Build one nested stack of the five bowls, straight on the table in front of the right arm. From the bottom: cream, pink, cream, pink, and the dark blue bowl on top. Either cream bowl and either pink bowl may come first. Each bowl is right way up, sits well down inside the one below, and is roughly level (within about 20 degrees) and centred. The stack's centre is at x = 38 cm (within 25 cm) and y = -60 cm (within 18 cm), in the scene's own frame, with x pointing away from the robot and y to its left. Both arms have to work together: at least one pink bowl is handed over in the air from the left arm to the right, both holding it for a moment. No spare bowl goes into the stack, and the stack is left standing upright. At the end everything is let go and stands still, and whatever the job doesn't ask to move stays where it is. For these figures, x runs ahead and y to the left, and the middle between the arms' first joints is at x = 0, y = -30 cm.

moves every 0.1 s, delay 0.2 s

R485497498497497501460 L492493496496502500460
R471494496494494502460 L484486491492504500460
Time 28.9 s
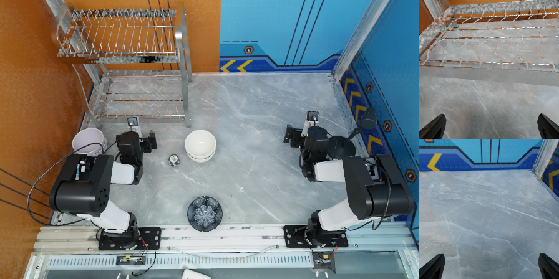C559 R586694383514538591599494487096 L427700381484542589599510513095

R449488494490489504460 L472474486487508500460
R437480495487486506479 L467465484484511500480
R432482493483486506488 L467469479478515501489
R432490489479486505500 L472480472472519501500
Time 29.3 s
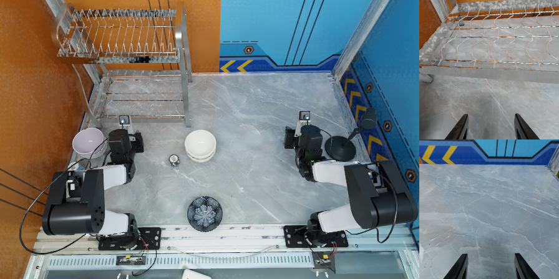C559 R575693382504544590600495498043 L419693378484547587599511512042

R432497484476485503500 L477491468470520500500
R433499481475485502500 L481494466471520499500
R432499481475485501500 L488501469476518498500
R432501481475485500500 L491508474479516498500
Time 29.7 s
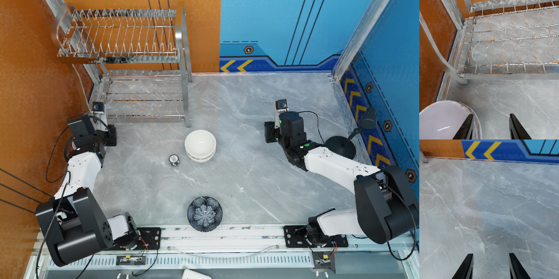C559 R551685381486556582599501517037 L403680374489562578599516502036

R432500480475485499500 L499517480485513498500
R433498480475485498500 L503517487491510498500
R435498479476485497500 L505511494496507498500
R438499478477485496500 L504507498499505498500
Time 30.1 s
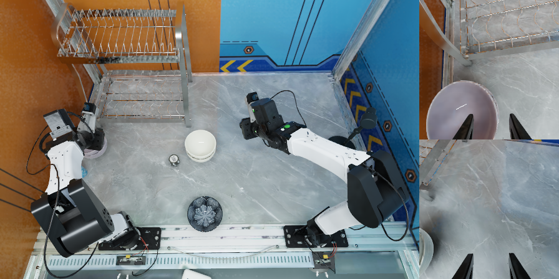C559 R527681379471571565594507534037 L398682367496575565598515488036

R449508477480488495500 L503505499499503498500
R458514478482490495500 L502504499500502498500
R476520481486494496500 L502502499
R488520487490496497500 L502502499
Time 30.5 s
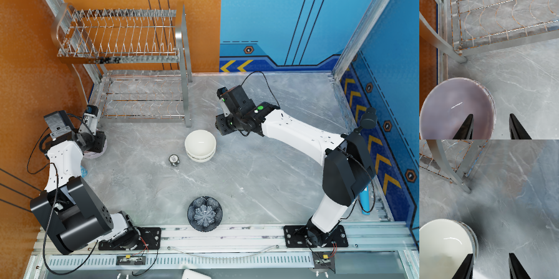C559 R506680376464581546587512547037 L398684366499577564598515484036

R496514491494499498500 L502502499
R497509495497499499500 L502501499
R497506495 L502501500
R498505496
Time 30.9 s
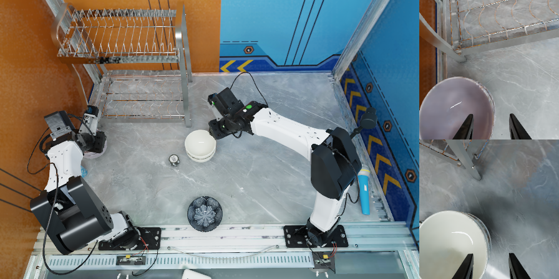C559 R501685372465586538586513550037 L398684366499577564598514484036

R498505496
R498505496
R498505496
R498505496
R498505496
R499504496
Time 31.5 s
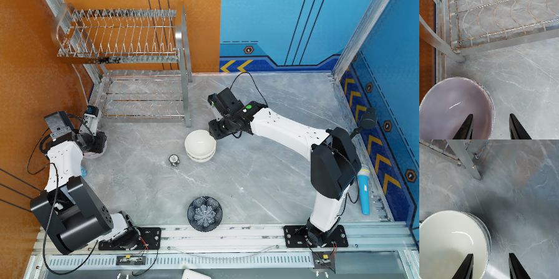C559 R501685372465586537586513550037 L399684366500577564598514484036

R500502498
R501502499
R501502499
R501501499
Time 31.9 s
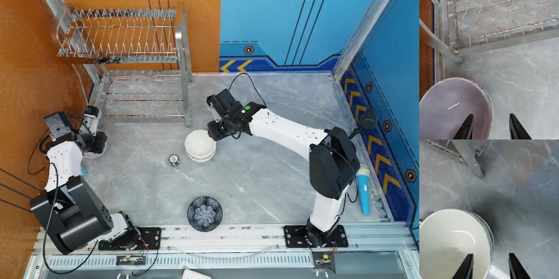C559 R501686371465586536585514550037 L399684366501577564598513483036

hold
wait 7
R497509500 L498509500
R494518500500500501500 L496517500
R492524500 L495522500
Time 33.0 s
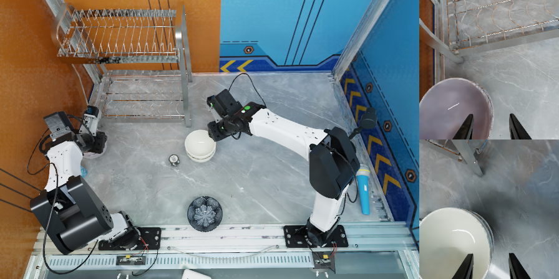C559 R501686371465587536585514550037 L399685366501577564598513483036

R491523501 L495520502
R491515504503501503500 L495513505
R491508505504501504500 L496508506503502502500
R492501506504501504500 L497502505503502502500
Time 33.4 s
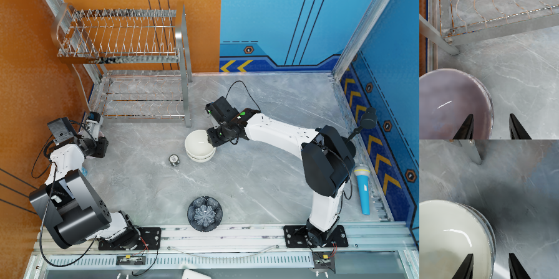C559 R500695369467588533586514550037 L398693365501578562598511484036

R494498507504501503500 L499499504
R495497506503500503474 L500497503502501501473
R497497505503500502474 L501498502501501500473
R498498505502500501486 L501499501500501500485
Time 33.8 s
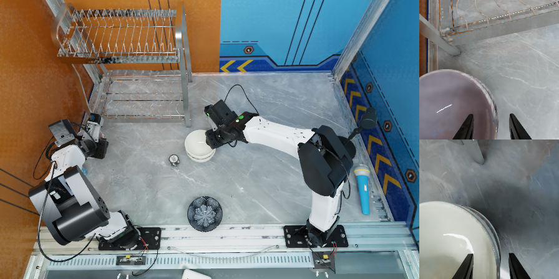C559 R498696369465587534585515550031 L397694366500577563598513483030

R499499503
R499499503
R499499503
R498504503 L500503500
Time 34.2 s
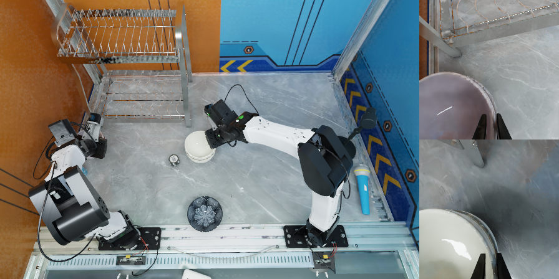C559 R498696370465587535586515549012 L397694366501577564597514482010

R498508502 L500506500
R498508502 L500506500
R498507502 L500505500
R499507501501500500489 L500505499499499500490
R499506500501500500489 L500504498499499500490
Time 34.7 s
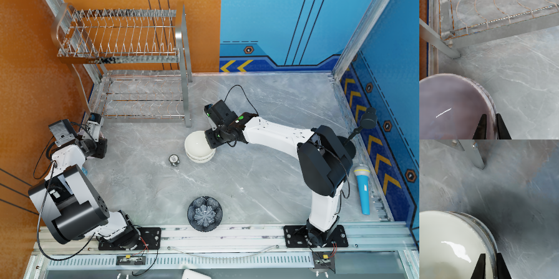C559 R498696370464586536586515549012 L397694367501576564597514482009

R500506499500499500492 L500504498499499500492
R500506499500499500492 L500504497499499500492
R500506499500499499492 L500504497499499500492
R499498501 L499496500
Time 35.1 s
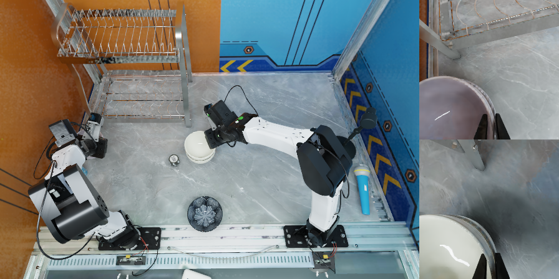C559 R497697371464586536586515549009 L397694367501576565597514482008

R496490503 L498488503
R496473504 L498472502
R497456503 L498456503
R506439503 L497442504
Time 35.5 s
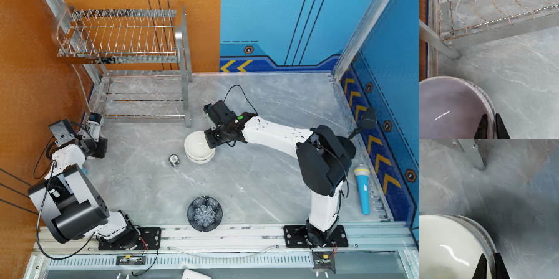C559 R497697371465587535586515549009 L397694367502577564597513482008

R515428503504500503492 L498434504503499502492
R538441499504500503492 L505440501503499502492
R555450496505499504492 L511449498503499502492
R567467496505499505492 L515466496
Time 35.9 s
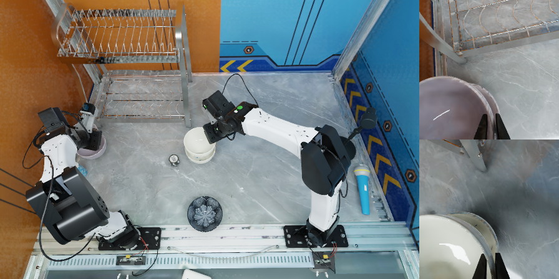C559 R499687370468589532586513549009 L396682368503578562598511482008

R568483495504498504492 L516475497
R562492494504496504492 L510479500503499503492
R558494495506495505492 L503479502504498504492
R556491497508494506492 L499480503505498504492
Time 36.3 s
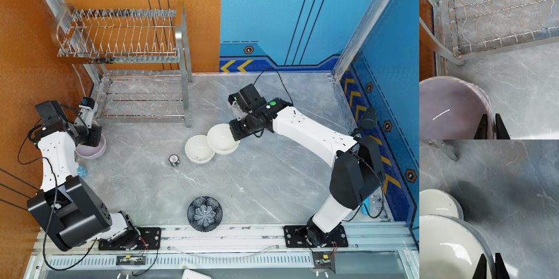C559 R522683368470590532588513545009 L400676366504580560598509481008

R554487500509494506492 L498479504506499504492
R553487502510493506492 L498479505506499505492
R553490501510493506492 L498479505506499505492
R550495498509492505492 L498479505506499505492
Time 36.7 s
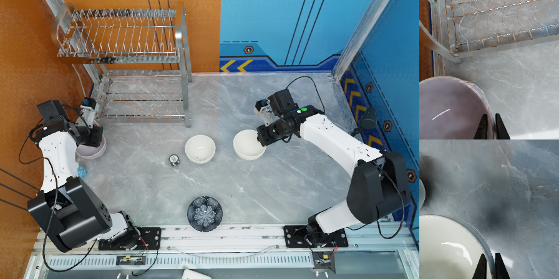C559 R545687365471591530589514543009 L401676366505580559598508482008

R545497498509492505492 L499478505507499505492
R531500499509491504492 L499478505507499504492
R522503500509491504492 L499480505506500504492
R507502503509491504492 L498484505505500503492
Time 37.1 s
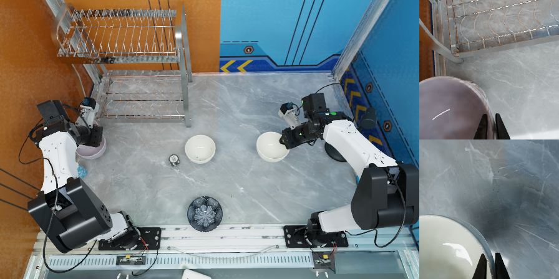C559 R565691364470590531590516542009 L401675366504580560598509482008

R499500506509493504492 L498485506505500503492
R495496508509494504492 L498485506505500503492
R494496508508496504492 L498485505505500503492
R495493508507497504492 L498485505505500503492
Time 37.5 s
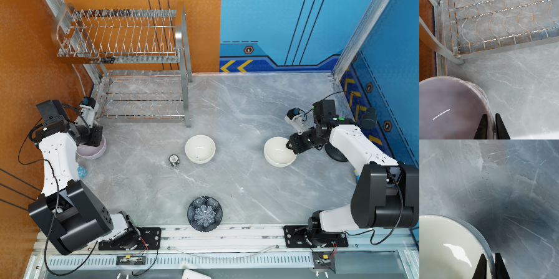C559 R570695362468590531588515546009 L401675366503579561598510482008

R495492507506497504492 L498485506505500503492
R496491507506498504492 L498485506505500503492
R496491506505498504492 L498485506505500503492
R496491506505498504492 L498485505505500503492
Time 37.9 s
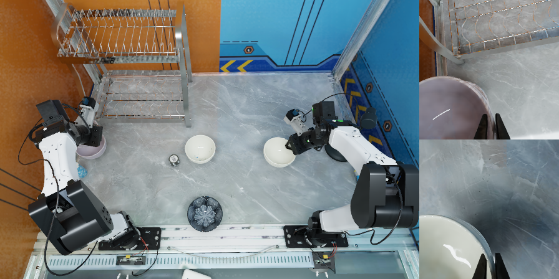C559 R569696362467589532587515547009 L401675366503579561598510482008

R496491505505498504492 L498485505505500503492
R496491505505498504492 L498485505505500503492
R495491505505498504492 L498486506505500503492
R495492505505498504492 L498486506504500503492
R496491505505498503492 L498488505504500503492
R496491505504498503492 L498490505503500503492
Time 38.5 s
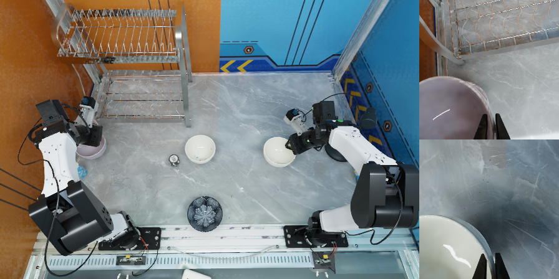C559 R569696363467589533587515547009 L401674366503579561598510483008

R496491505504498504492 L498492503503500502492
R496491505504498504492 L498492503503500502492
R496491505505498503492 L498492503503500502492
R496491505505498503492 L498492504503500502492
R496491505505498503492 L498492504503500502492
R496491505505498503492 L498492504503500502492
R497491505505498503492 L498493503503500502492
R496491505505498503492 L498493503503500502492
R496491505505498503492 L498493503
R496491505505498503492 L499495503
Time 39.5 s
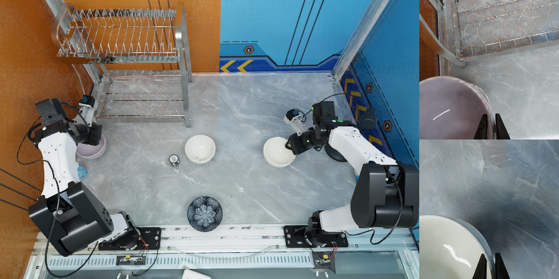C559 R569696363467589533587515547009 L401672366502578562598511483008

R497491505505498503492 L499496503
R497491505505498503492 L499496503
R497491505504498503492 L499496503
R497491504504499503492 L499496503
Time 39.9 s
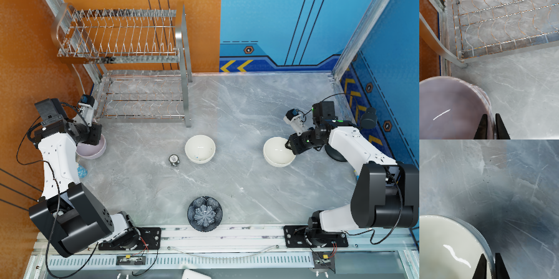C559 R569696363467588533587515548009 L401672366502578563598512483008

R497492504504499503492 L499496502
R497492504504499503492 L499497502
R497492504504499503492 L499498501
R497492504504499503492
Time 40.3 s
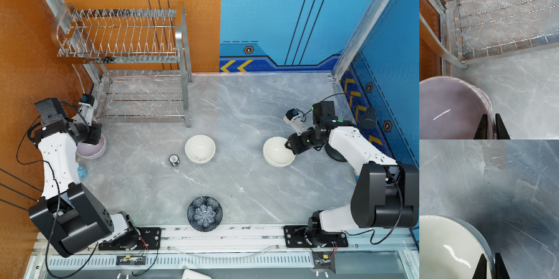C559 R569696363467588533586515548009 L401671367501577564598513483008

R497492503503499503492
R497492503503499502492
R498493502503499502492
R498493503503499502492
